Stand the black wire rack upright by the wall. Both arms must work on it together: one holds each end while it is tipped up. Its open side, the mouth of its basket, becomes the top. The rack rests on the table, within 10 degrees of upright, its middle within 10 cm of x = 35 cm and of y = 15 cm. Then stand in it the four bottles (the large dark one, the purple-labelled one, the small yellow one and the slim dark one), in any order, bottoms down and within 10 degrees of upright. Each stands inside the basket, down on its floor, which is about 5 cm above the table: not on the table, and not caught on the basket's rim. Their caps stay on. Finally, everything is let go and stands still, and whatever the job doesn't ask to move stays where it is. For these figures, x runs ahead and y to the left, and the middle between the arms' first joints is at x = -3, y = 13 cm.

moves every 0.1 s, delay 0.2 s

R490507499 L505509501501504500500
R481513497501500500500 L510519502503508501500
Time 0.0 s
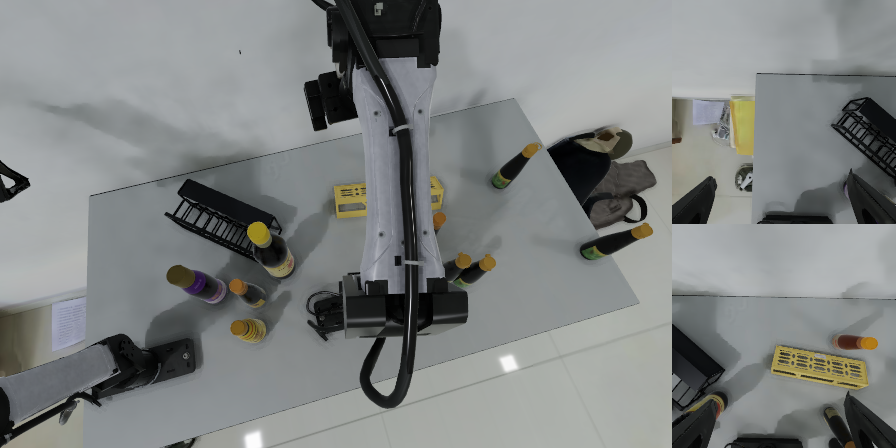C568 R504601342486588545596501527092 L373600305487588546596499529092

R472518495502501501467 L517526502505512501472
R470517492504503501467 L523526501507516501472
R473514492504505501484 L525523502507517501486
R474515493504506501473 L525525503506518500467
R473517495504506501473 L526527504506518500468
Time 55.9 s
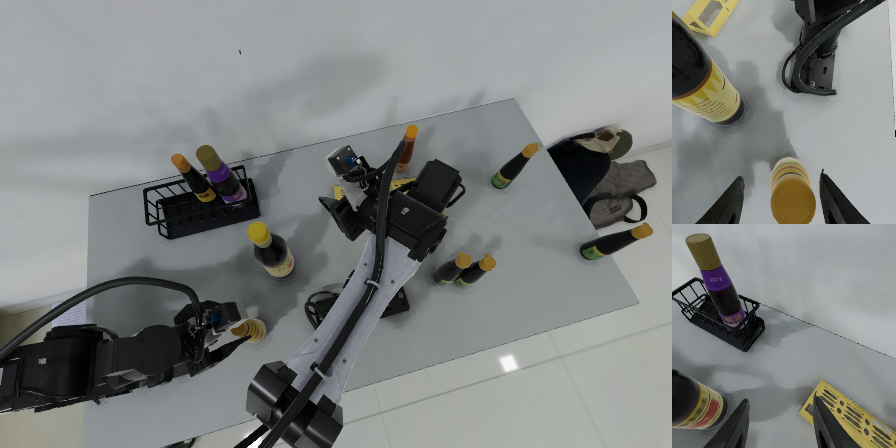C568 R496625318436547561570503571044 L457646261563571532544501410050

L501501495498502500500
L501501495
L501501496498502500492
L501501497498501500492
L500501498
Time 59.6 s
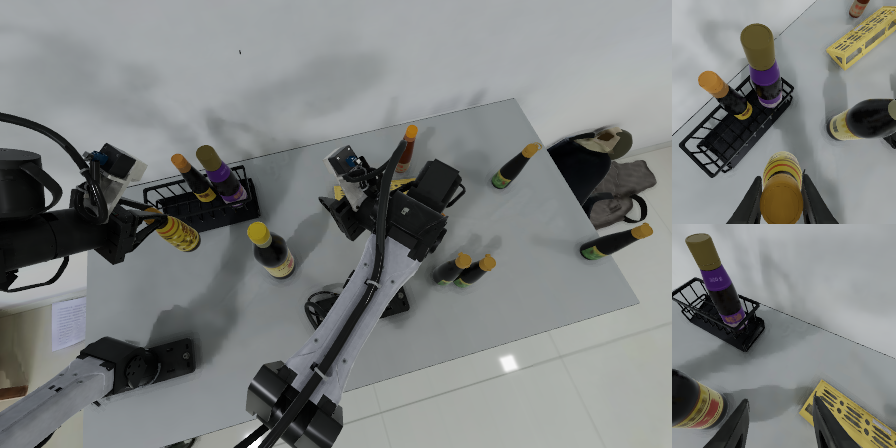C568 R496625318436547561570503571044 L427613303537576553584497446026

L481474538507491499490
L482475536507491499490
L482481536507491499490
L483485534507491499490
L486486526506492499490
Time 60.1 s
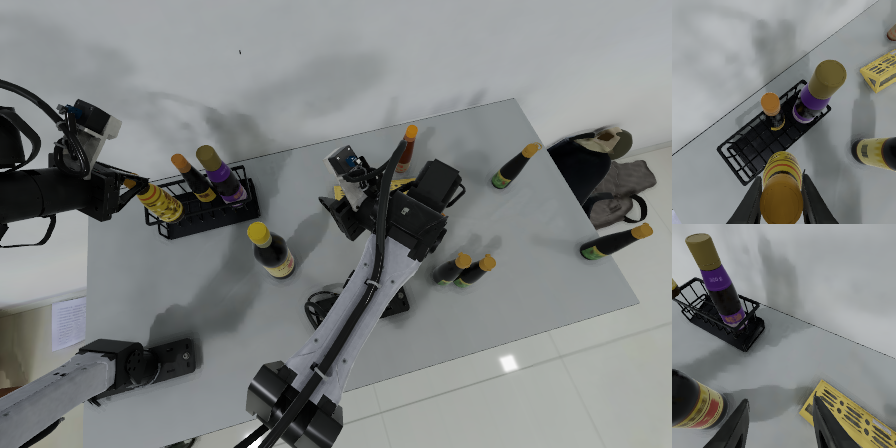C568 R496625318436547561570503571044 L418610317528576558591497459026

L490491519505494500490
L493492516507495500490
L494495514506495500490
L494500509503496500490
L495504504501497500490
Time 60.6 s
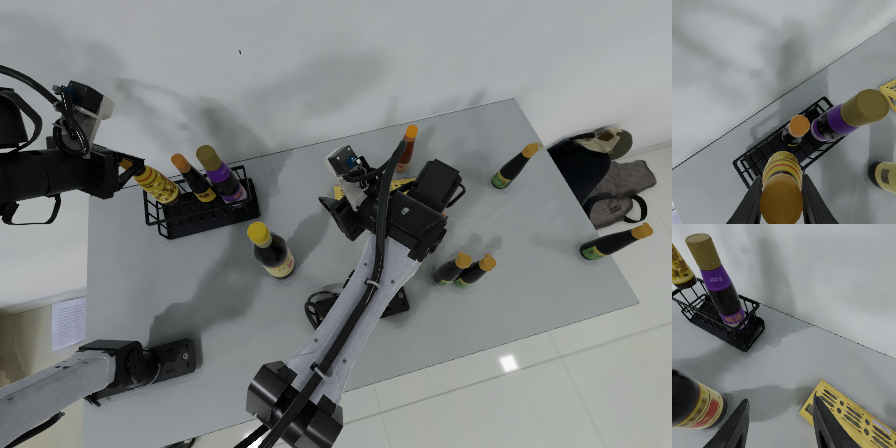C568 R496625318436547561570503571044 L414611325524574563594498465026

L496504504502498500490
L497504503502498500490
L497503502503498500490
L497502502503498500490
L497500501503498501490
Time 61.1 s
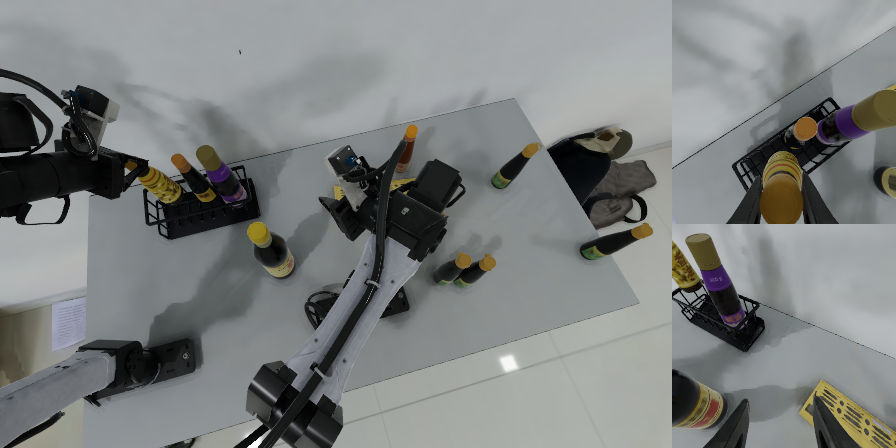C568 R496625318436547561570503571044 L414615327524574563594498467026

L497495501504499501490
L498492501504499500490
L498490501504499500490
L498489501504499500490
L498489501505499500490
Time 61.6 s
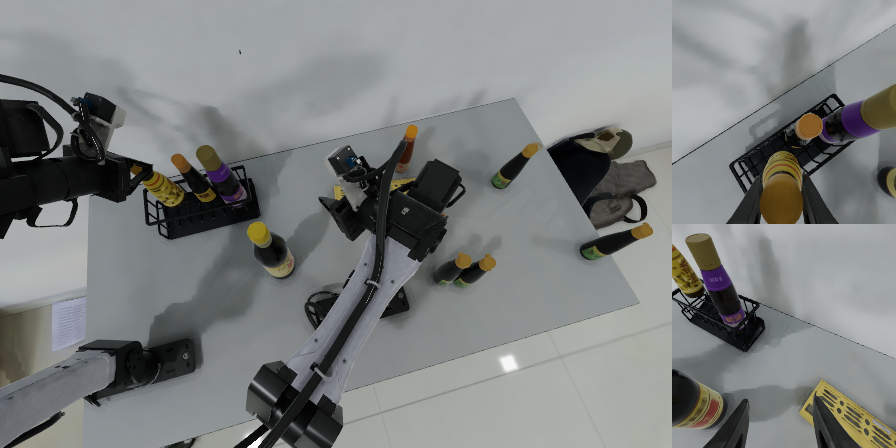C568 R496625318436547561570503571044 L413618327523575562595498468026

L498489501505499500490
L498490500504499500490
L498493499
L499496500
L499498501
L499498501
